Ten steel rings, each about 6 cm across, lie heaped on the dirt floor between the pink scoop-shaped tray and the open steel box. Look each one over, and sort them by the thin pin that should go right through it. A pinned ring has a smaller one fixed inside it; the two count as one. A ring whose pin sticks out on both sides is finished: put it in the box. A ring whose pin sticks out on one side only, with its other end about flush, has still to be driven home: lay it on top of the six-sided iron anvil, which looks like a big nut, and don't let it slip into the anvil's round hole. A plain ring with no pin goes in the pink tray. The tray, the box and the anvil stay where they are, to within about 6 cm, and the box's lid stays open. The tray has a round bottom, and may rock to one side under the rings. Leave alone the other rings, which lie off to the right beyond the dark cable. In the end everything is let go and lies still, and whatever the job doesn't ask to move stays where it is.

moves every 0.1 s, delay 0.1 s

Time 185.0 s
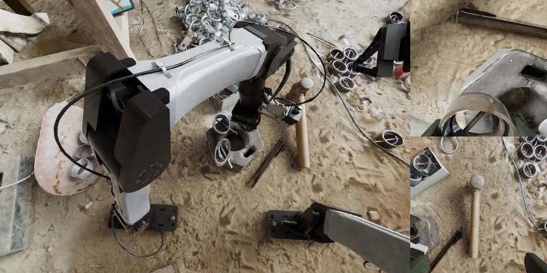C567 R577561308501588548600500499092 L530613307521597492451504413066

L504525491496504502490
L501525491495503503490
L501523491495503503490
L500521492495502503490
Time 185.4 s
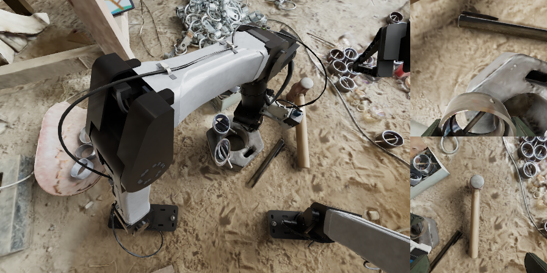C567 R577561308501588548600500499092 L531614307522597493450505414066

L500520492495502502490
L500520492495502502490
L500520492495502502490
L500517492496502502490
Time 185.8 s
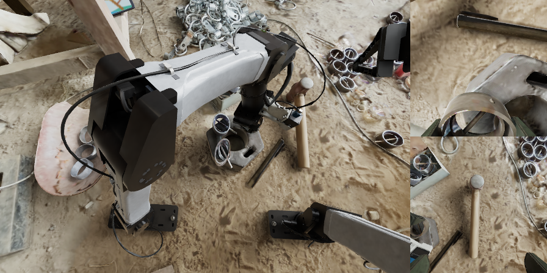C567 R577561308501588548600500499092 L531616307521597491450503414066

L501509495498502501490
L501502498
L501502498
hold
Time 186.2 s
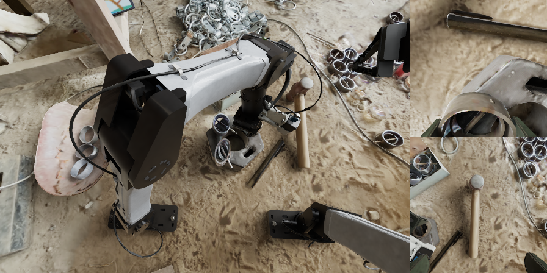C567 R577561308501588548600500499092 L531619305520597489448501415066

hold
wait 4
L500502499499500500516
L500501499499500500516
L500501499499500500514
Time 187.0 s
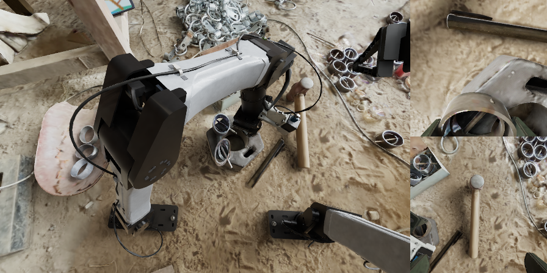C567 R577561308501588548600500499092 L531619305520597488448501415080

L498500501
L498500502
L498500502
L494487504
L491474505
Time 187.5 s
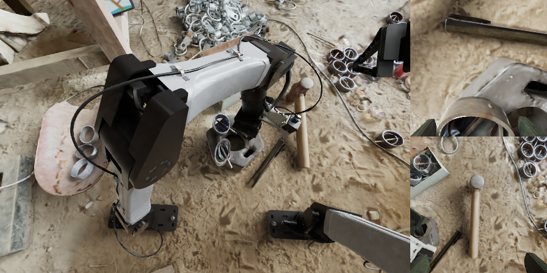C567 R577561308501588548600500499092 L531619304520597487447500415080

L480457509503499501500
L472444513505499499500
L462449514507499499500
L459453514510500498500
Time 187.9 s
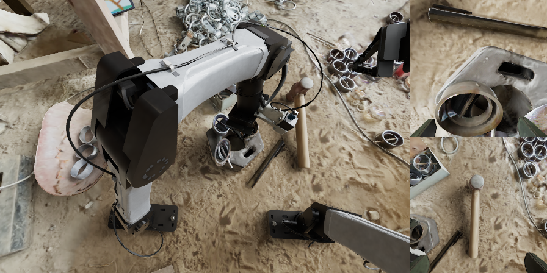C567 R577561308501588548600500499092 L523611303515597482448492415080

L463463510510501498500
L457474504507501501500
L453481502506501503500
L453482502506500504500
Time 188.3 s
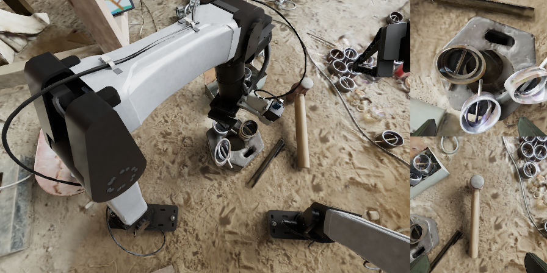C567 R577561308501588548600500499092 L513603304516598487448497415080

L453481503507501504506
L452480502507501504506
L449481502507501504500
L448481501507501504500
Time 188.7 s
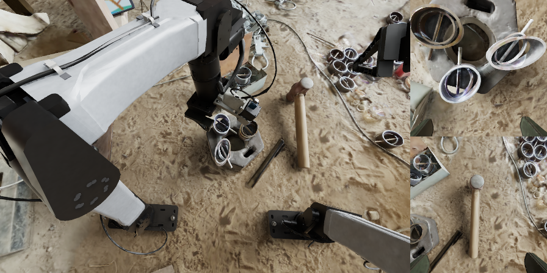C567 R577561308501588548600500499092 L500600304513599489448497415086

L448482500507501504500
L454484500506501504500
L454484499506502505500
L452484499506502505500
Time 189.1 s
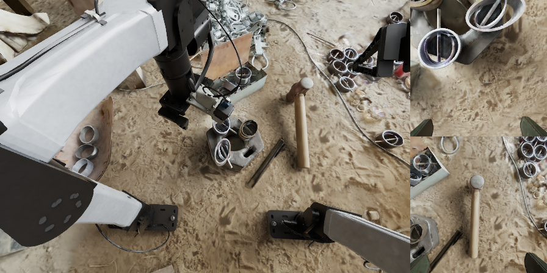C567 R577561308501588548600500499092 L486597304510599492449498414086

L458486499505502505500
L457485498506502505500
L455486497505502505500
L462487497505501505500
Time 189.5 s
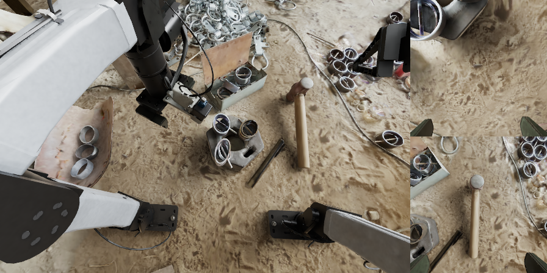C567 R577561308501588548600500499092 L472594303507600494449498414086

L465487497505502505505
L467489496504502505505
L466489496503501505500
L474490496503501504500
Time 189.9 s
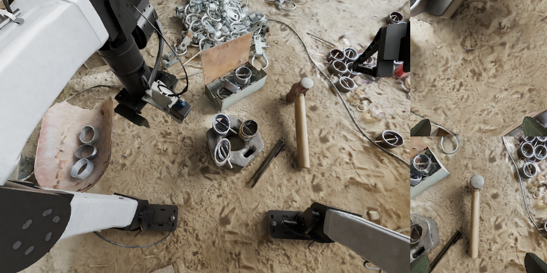C567 R577561308501588548600500499092 L463592303504600496448499414090

L477490496503501504500
L479490496504501504500
L479490496504501504500
L480490495504500504500
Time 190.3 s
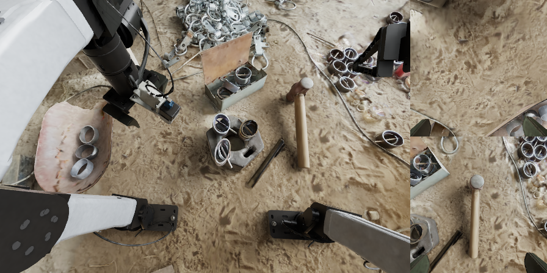C567 R577561308501588548600500499092 L459591303503600497447499415090

L481491495503500503500
L482491495503500503500
L483491495502500504500
L484491494502500504500
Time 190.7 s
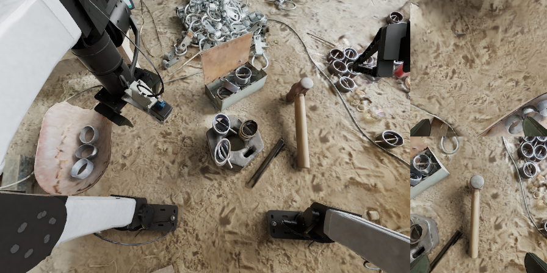C567 R577561308501588548600500499092 L455590303503600497447499415090

L486492495503499503500
L489491496503499503500
L491492496503499503500
L492492496503499503500
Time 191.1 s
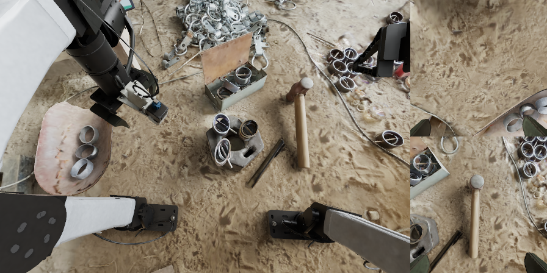C567 R577561308501588548600500499092 L454590303502600497447499416090

L492492496503499503500
L492492496503499503500
L493493497502499502500
L495496499
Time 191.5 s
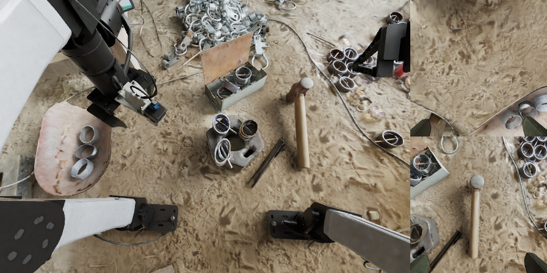C567 R577561308501588548600500499092 L453588302501600499447499415090

L497498500
L499498501
hold
hold
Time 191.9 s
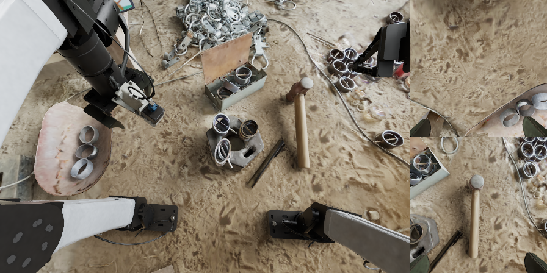C567 R577561308501588548600500499092 L452588301500600499447499415090

L500499501
L500499501
L501499501
L501499501
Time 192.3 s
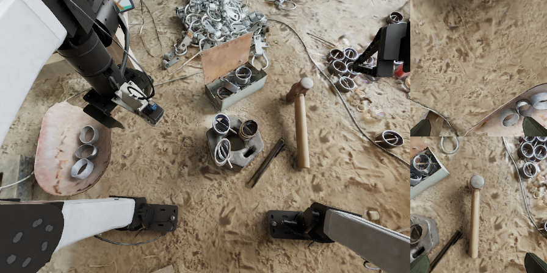C567 R577561308501588548600500499092 L452588301500600499447499415090

hold
hold
hold
hold
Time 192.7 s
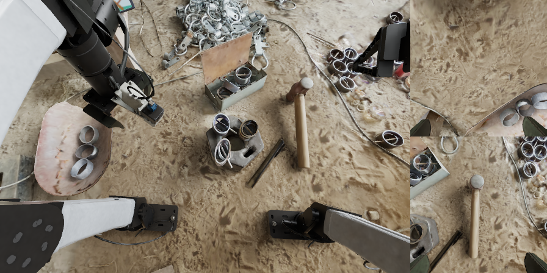C567 R577561308501588548600500499092 L452588302500600499447499415090

hold
hold
hold
hold
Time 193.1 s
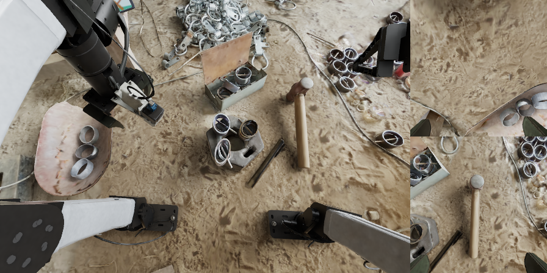C567 R577561308501588548600500499092 L452588302500600499447499415090

done
